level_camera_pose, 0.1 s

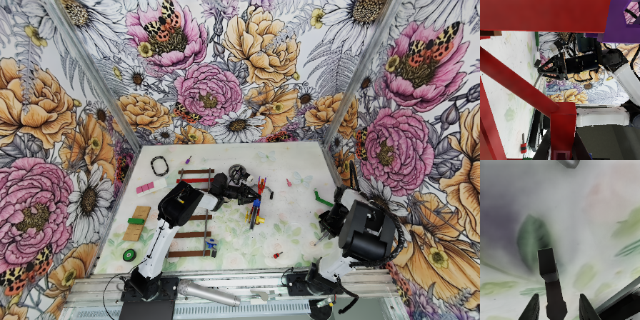R 369 852 287, -7 97 -23, 51 -16 -85, 35. L 79 783 424, 97 0 -24, 0 -100 0, 16. Camera 885, 0 77 63, 100 0 0
R592713322493597477551484415035 L520696356597500476500400500016

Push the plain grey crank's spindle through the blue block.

R594715322495598479552484416034 L520697356597501476501400503000
